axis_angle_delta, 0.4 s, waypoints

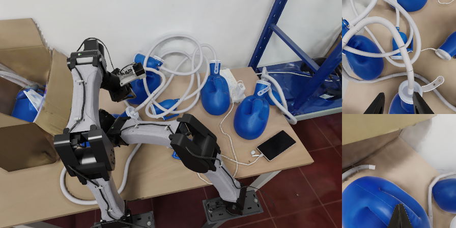R 383 262 153, 77 36 -52, 59 -72 37, 0. L 408 107 254, 29 -52 -81, -96 -21 -20, 40. Camera -117 56 793, 59 -11 -80, -19 -98 0

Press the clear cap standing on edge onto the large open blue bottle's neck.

right position: -4.9 -2.8 3.3; rotation: 0.61 -0.76 0.22 22.3
left position: 0.0 0.2 -0.4; rotation: 0.02 1.00 -0.01 7.8; gripper: 4.0
